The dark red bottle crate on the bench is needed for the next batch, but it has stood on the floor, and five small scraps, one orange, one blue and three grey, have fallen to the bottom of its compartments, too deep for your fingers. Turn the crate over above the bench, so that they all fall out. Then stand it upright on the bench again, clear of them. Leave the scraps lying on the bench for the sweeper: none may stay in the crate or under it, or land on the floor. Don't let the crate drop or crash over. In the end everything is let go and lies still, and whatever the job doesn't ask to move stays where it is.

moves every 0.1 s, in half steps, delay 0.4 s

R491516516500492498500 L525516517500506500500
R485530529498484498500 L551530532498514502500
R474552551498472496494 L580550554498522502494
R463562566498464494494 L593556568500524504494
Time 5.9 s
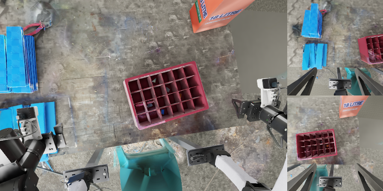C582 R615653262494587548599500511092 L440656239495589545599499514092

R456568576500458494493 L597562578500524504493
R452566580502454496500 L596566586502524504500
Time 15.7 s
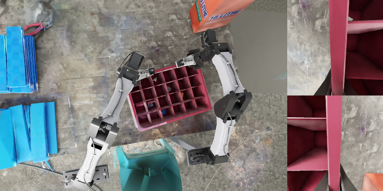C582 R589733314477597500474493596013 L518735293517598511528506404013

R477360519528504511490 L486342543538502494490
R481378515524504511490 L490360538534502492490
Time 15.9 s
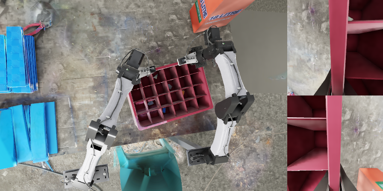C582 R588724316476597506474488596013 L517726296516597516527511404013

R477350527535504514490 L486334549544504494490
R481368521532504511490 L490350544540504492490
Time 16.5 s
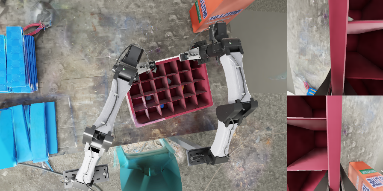C582 R585710320473595516476477594013 L514712300513595527526522406013

R480378533538502512490 L496362544543504490490
R476350551551502516490 L491336558554504492490
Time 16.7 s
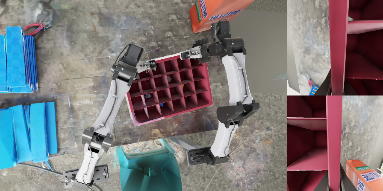C582 R584705321472594521476472593013 L512707302512594531525527407013

R478358547549504514490 L496344554550504490490
R482368543545502514490 L498354548547504490490
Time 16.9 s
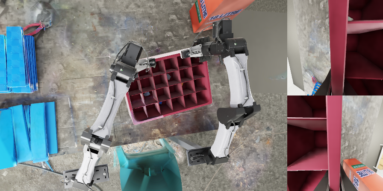C582 R583702322471593524477469592013 L511704303511593534525531408013

R476346553553502516490 L493334558556506491490
R478362549549502514490 L496350550550504490490
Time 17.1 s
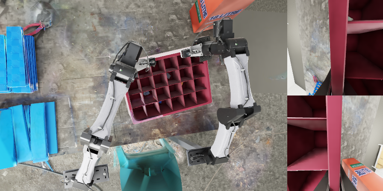C582 R582701322471592525477467592013 L511703304511593535525532408013

R480372543545502514490 L498360544547504488490
R474352553555502517490 L491334558558506493490
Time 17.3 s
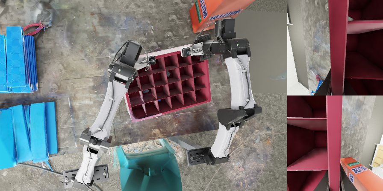C582 R582698324470591529478464590013 L510700306510591539524536410013

R476354551553502516490 L495338556558506491490
R478358549551502516490 L498340554556506491490
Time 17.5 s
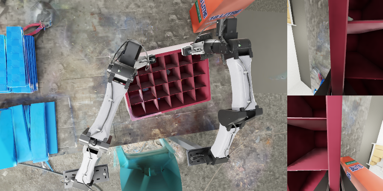C582 R581694325469589533478460589013 L510696307510590543523540411013

R482366543547502516490 L502350546550506490490
R486378537543502514490 L506362540547506488490
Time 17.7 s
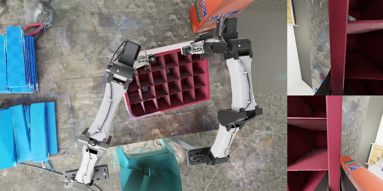C582 R580693326469589534479458588013 L509695308509589544523541412013

R476354549555500517490 L499334556560506491490
R476356547553500516490 L501338556558506491490
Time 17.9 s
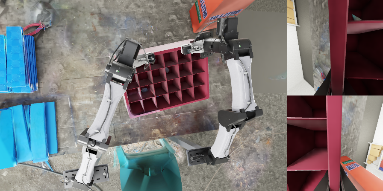C582 R580692327469588537479456587013 L508694309509588546523544413013

R480364547551502516490 L502346552556506491490
R475358555559502519490 L493342560562506493490
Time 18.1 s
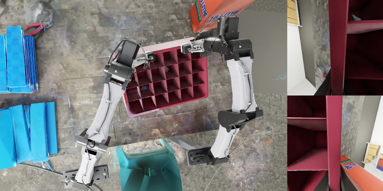C582 R579690328468586539480453586013 L507692310508587549522546414013

R476376549551500516490 L496360554556506493490
R469360561563500519490 L489348564564506497490
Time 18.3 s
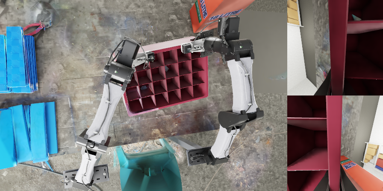C582 R579689328468585541480452585013 L507691311508586550522548415013

R473366557559500519490 L495356560560506495490
R480372553555500517490 L504364554556508493490
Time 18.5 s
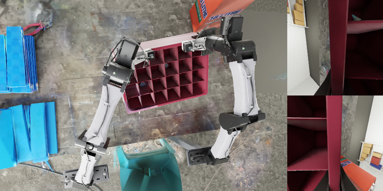C582 R578683330467582547481445582013 L506685313507582556521554418013

R475354559565500519490 L497350562566508495490
R478358553561500517490 L501356556562508495490
